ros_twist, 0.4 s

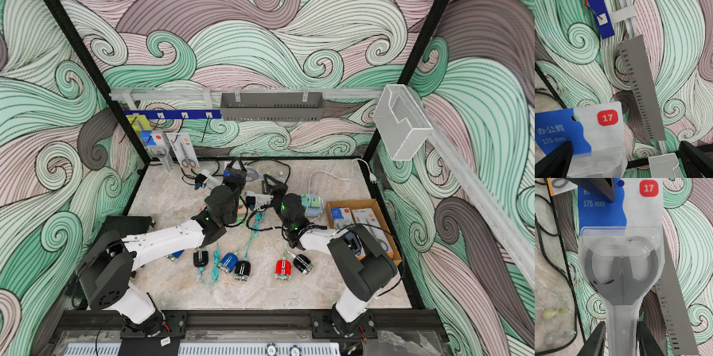R 418 -54 237, 88 46 5, 8 -25 97, 29. L 410 50 305, 100 -2 2, -3 -32 95, 95. Camera -108 -69 883, 64 1 -77, 0 -100 -1

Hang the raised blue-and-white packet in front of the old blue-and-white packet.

right_twist: {linear: {x: 0.001, y: 0.000, z: 0.006}, angular: {x: 0.01, y: -0.02, z: 0.01}}
right_gripper: {position: 0.023}
left_twist: {linear: {x: 0.000, y: 0.000, z: 0.000}, angular: {x: 0.00, y: 0.00, z: 0.00}}
left_gripper: {position: 0.096}
